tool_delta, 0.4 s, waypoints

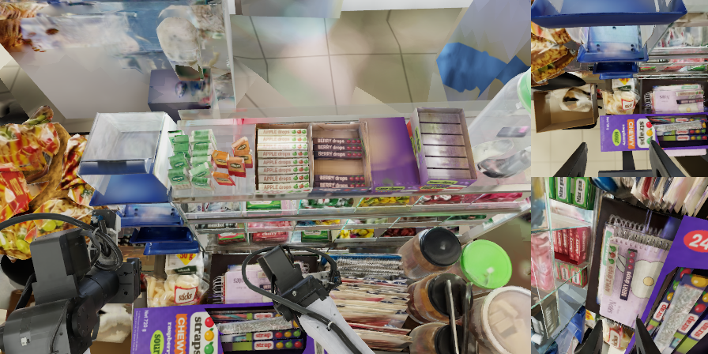R 45 927 140, -5 96 26, 23 27 -94, 27. L -261 680 133, -1 88 47, 100 1 1, 53. Camera 1132, -1 91 41, 100 1 0

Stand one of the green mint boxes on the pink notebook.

R570481400510510441499 L551577506492522509495
